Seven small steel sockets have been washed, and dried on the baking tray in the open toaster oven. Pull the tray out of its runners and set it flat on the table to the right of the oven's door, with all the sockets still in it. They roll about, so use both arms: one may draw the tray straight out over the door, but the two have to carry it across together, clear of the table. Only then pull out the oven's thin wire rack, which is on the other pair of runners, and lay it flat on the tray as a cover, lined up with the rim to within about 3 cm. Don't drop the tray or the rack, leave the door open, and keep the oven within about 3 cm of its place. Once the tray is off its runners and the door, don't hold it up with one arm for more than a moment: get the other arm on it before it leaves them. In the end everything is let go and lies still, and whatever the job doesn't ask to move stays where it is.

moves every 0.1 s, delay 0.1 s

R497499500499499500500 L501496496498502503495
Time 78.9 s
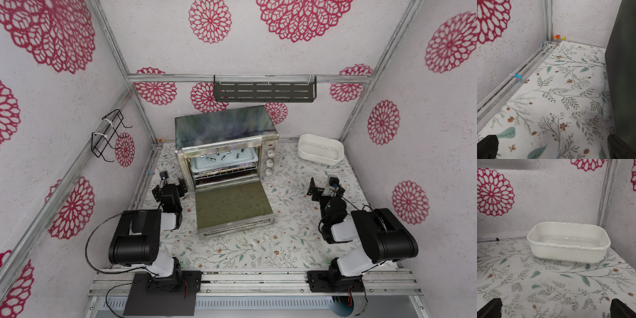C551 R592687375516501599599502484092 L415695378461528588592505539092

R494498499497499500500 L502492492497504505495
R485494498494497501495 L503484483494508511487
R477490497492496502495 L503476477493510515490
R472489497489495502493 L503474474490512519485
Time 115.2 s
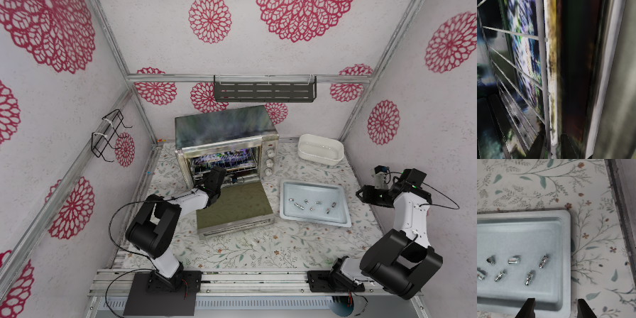C551 R624682353493580560597519486037 L466696389485559579507580441009

L500501499
L499503498
L499503498
L499502498
L499502498
L499502498
L499502498
L499502498
L499502498
L499502498
L499502498
L499502498
L499502498
L499502498
L499502498
L499502498
L499502498
L499502498
L499502498
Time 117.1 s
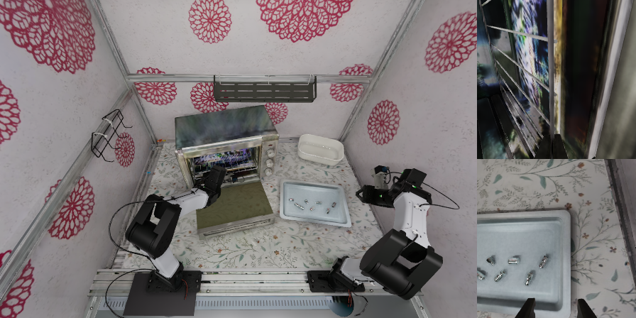C551 R624682353493580560597519486037 L466695389486559580508581441003

L499502498
L499502498
L499502498
L499502498
L499502498
L499502498
L499502499
L499502499
L499502499
L499499498501500501497
L500496497502500501497
L501495490
L501495484
L505494473
L508494464
L509493467
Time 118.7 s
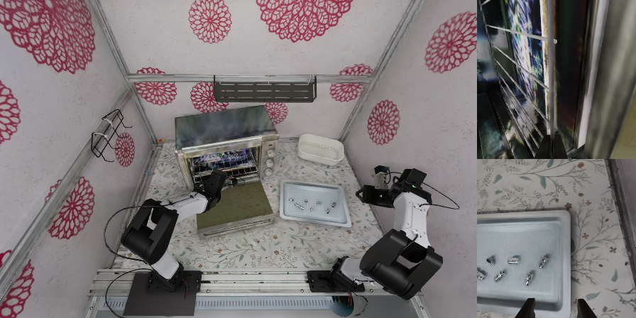C551 R624682353493580560597519486037 L466695383485559579508581441003

L508493466
L508493465503499500497
L508493460503499500497
L506493472503499499497
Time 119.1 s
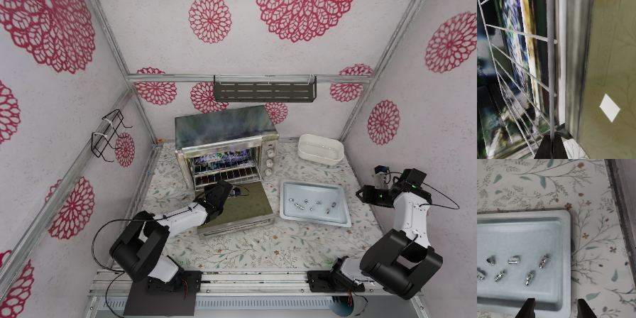C551 R624682353493580560597519486037 L469694370485559580505581441003

L506493473503498499497
L508494470503498498497
L510494462503499498497
L509493459503498497497
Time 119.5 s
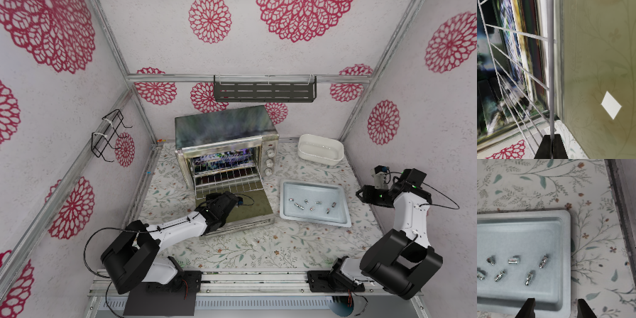C551 R624682353493580560597519486037 L472694360484558580503581442003

L510493459502498496497
L509494464502498495497
L509494464502497495497
L510493463502497494497
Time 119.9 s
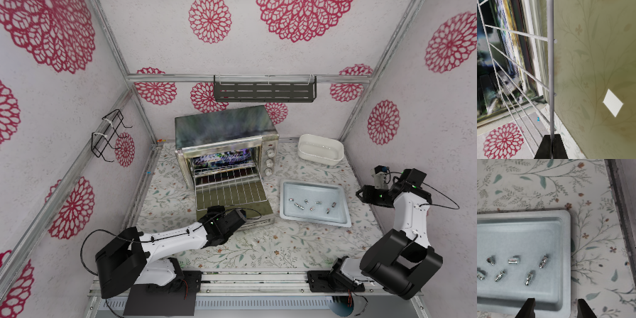C551 R624682353493580560597519486037 L474693346484557580501582442003

L509492471503497494497
L508491473504495493497
L511488474506493490497
L520485474507493489497
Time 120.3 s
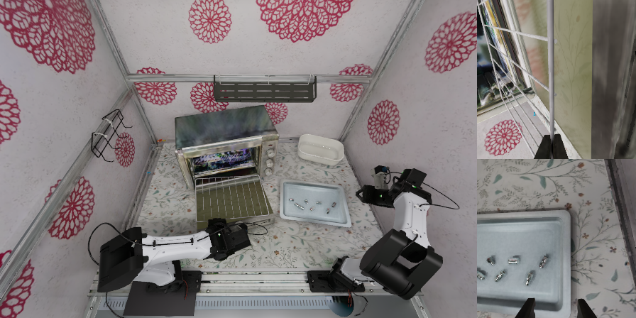C551 R624682353493580560597519486037 L475695333483560578495579438004

L526486475508494488497
L534487488508493488497
L541489500508493488497
L544490507507494488497
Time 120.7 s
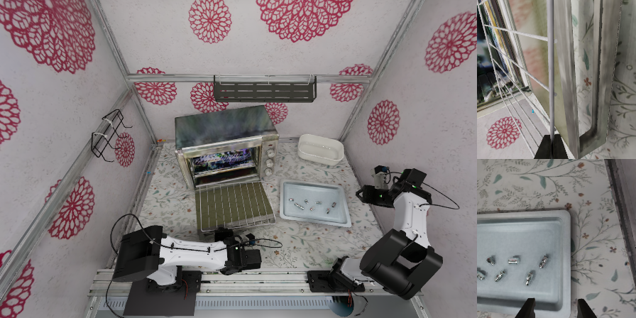C551 R624682353493580560597519486037 L483694325482559579495579439004

L548491511507497488497
L550492513506499490497
L553493515506501490497
L542492514506501491497
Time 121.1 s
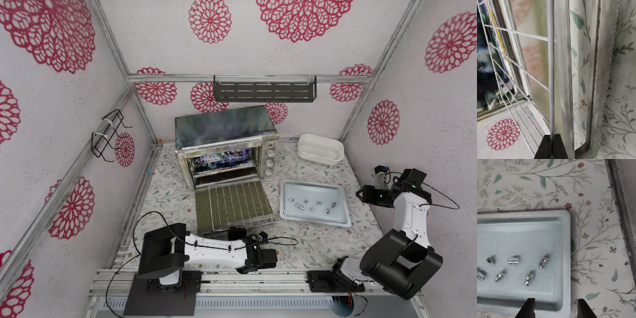C551 R624682353493580560597519486037 L495694326482559579498580440004

L542492515506502491497
L546491516506503491497
L556492518506505491497
L560492519506505490497
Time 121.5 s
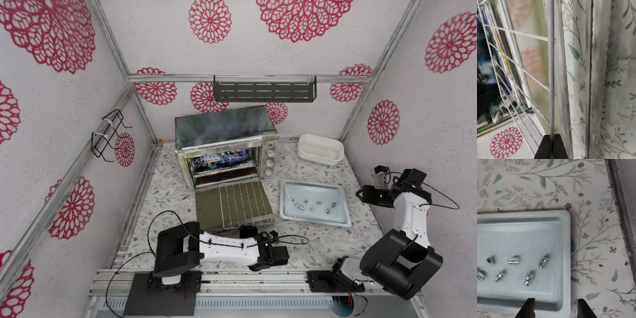C551 R624682353493580560597519486037 L505695328485559579496579439004

L560492520506506491497
L560491520506506491497
L559491520507506491497
L560490520507505490497
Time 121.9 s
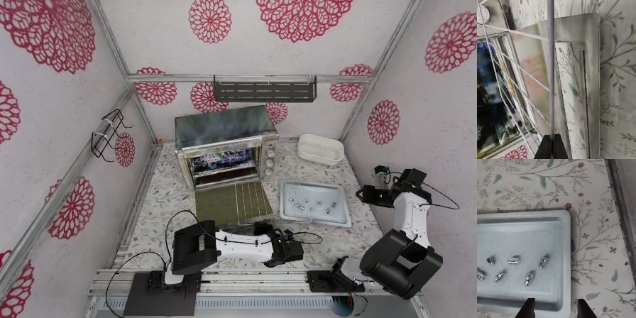C551 R624682353493580560597519486037 L520697331490560579492579439004

L560490520506505490497
L545489517506503490497
L545489517506503490497
L547489518506503491497
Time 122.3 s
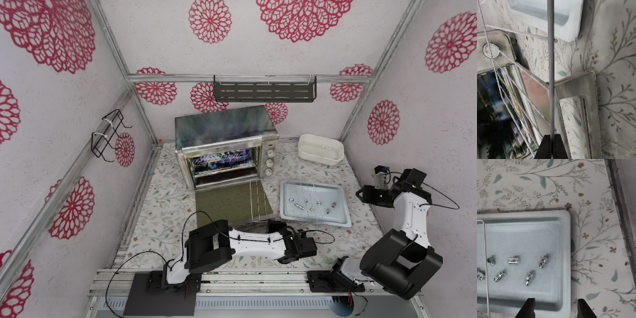C551 R624682353493580560597519486037 L532698333496560580488579440004

L557490520505504490497
L559491520505504490497
L558490520505505490497
L559491519504505489497
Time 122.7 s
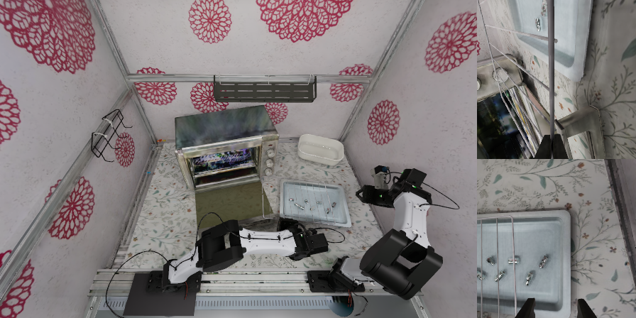C551 R624682353493580560597519486037 L546698336500560580483579441004

L556498518503505489497
L553505518502505489497
L539504514502503490497
L529510512501502490497
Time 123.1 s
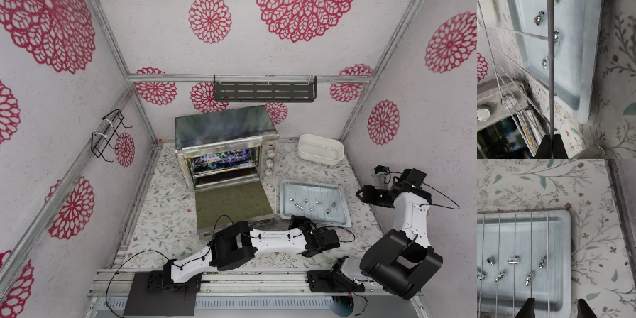C551 R624682353493580560597519486037 L558701339505559580479579443004

L523511510500501488497
L523511510500501487497
L520512510500500487497
L518513509500500488497
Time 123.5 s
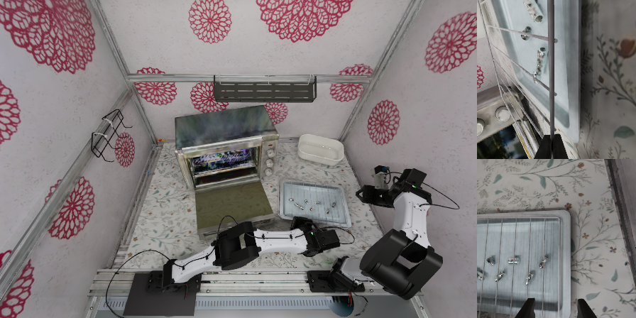C551 R624682353493580560597519486037 L561706340507561579477578442004

L517512509500499488497
L515512508500500489497
L514513508500500490497
L513513507499500492497
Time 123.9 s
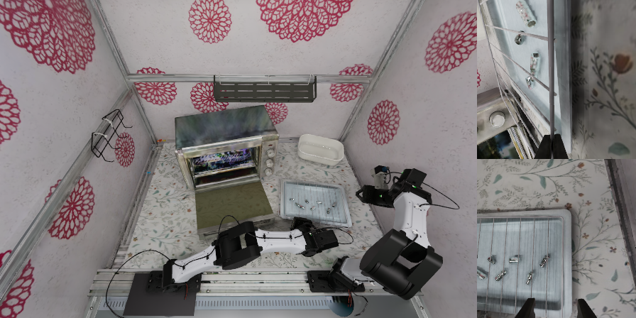C551 R624682353493580560597519486037 L562709340509561579479579442004

L512513507499500493497
L511514506499500494497
L511513506499500494497
L509512505499500495497
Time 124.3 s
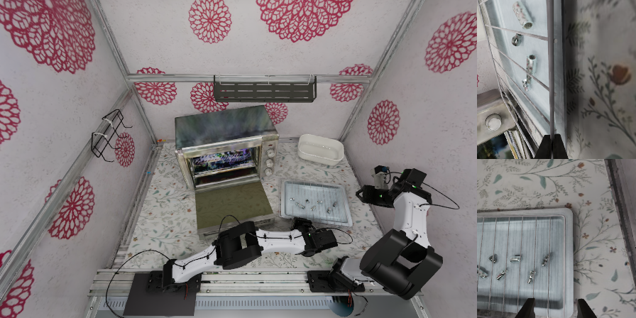C551 R624682353493580560597519486037 L563711341511560579482579442004

L508511505499500495497
L508510505499500495497
L508510505499500496497
L508510505499500496497
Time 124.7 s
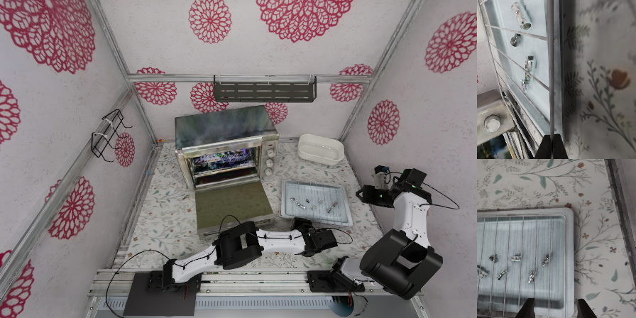C551 R624682353493580560597519486037 L563711341511560579482580442003

L507508504499500496497
L505505503
L502502502
hold
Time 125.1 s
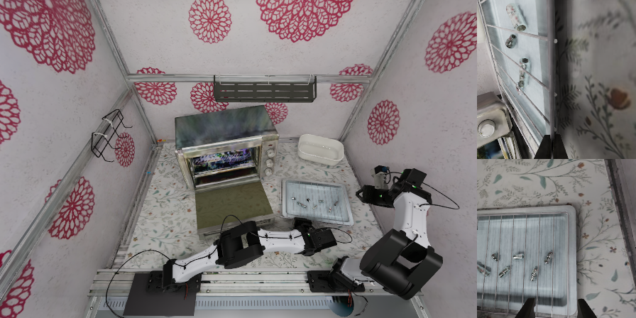C551 R624682353493580560597519486037 L565714342513560579485580441003

hold
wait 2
L500500499499501500514
L500500500499501500505
L500499500500500500507
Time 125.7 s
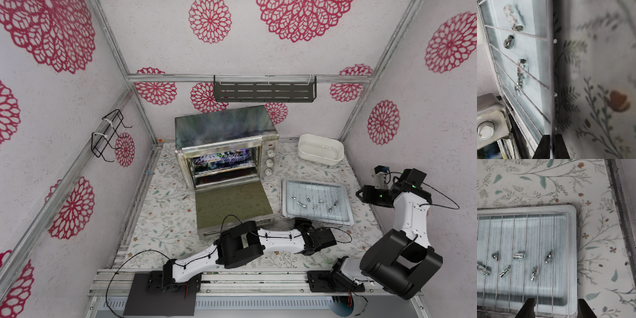C551 R624682353493580560597519486037 L565714342513561578484579441008

L501496500
L501494498501499498509
L501493495501499498505
L500490490
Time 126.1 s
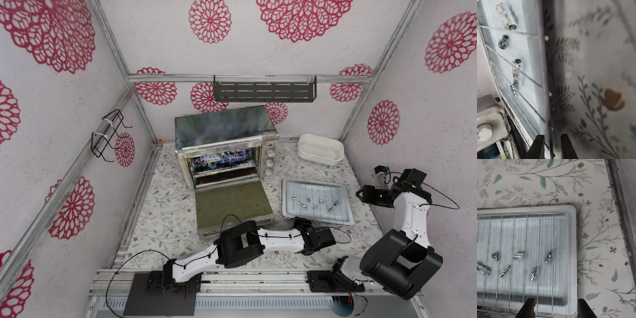C551 R624682353493580560597519486037 L564715342513562577483578440016

L500487485
L498480482501499497500
L498472480502499497500
L495457480502499496500
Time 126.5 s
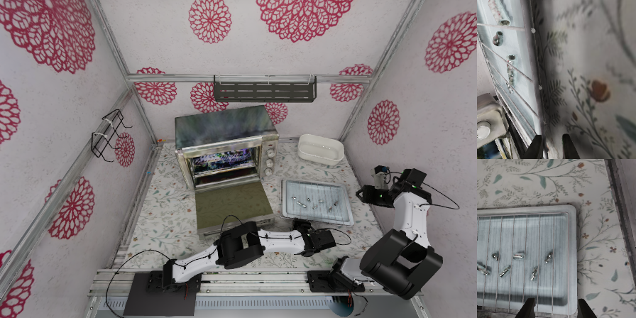C551 R624682353493580560597519486037 L563715340512563577482578440017

L493443481502499496500
L493439485502498495500
L495441489503498494500
L498454493503498494500
